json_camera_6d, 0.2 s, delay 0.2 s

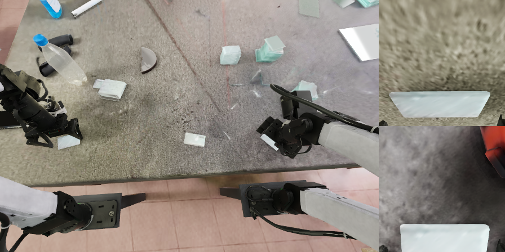R 300 48 589, 12 20 97, 73 64 -22, 91. L -422 50 555, 7 62 78, 96 -26 12, 90. Camera 574, 3 -35 -94
{"right": {"position": [0.300, 0.048, 0.589], "rotation": [0.671, -0.737, 0.073, 0.732, 0.644, -0.221], "gripper": 0.091}, "left": {"position": [-0.422, 0.050, 0.555], "rotation": [-0.277, -0.742, 0.610, 0.958, -0.262, 0.116], "gripper": 0.090}}

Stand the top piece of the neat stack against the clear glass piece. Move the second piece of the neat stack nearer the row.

{"right": {"position": [0.301, 0.068, 0.598], "rotation": [0.670, -0.733, 0.119, 0.733, 0.628, -0.261], "gripper": 0.092}, "left": {"position": [-0.424, 0.050, 0.576], "rotation": [-0.276, -0.750, 0.601, 0.958, -0.264, 0.112], "gripper": 0.092}}
